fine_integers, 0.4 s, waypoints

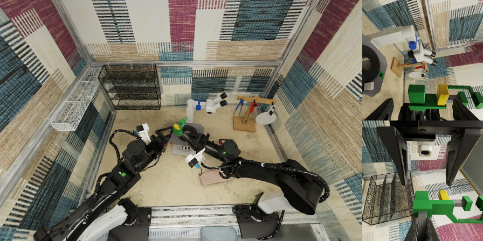R 264 29 315, 41 87 26, -10 -24 96, 10. L 261 102 340, 79 -60 -9, -8 -24 97, 70. Camera -112 56 884, 63 -1 -77, -3 -100 -1
26431,2905,31515,3858,16810,22061,1000,26121,10245,34042,16361,5715,8749,6995

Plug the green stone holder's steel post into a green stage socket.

26500,2906,31501,3845,16891,22053,0,26111,9846,34642,16274,5687,9097,7016
